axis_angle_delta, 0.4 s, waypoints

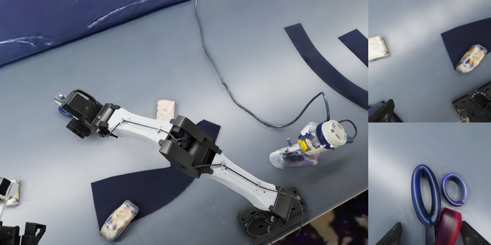R 530 188 18, 59 37 -72, 55 -84 1, 77. L 215 338 223, 25 -16 -95, -50 -87 1, 94. Camera 66 25 801, 35 -16 -92, -42 -91 0

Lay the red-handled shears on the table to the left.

right position: -0.3 0.1 -0.2; rotation: -0.07 0.85 0.53 1.1; gripper: 7.7
left position: -0.1 0.0 0.1; rotation: 0.36 -0.59 -0.72 0.1; gripper: 9.4
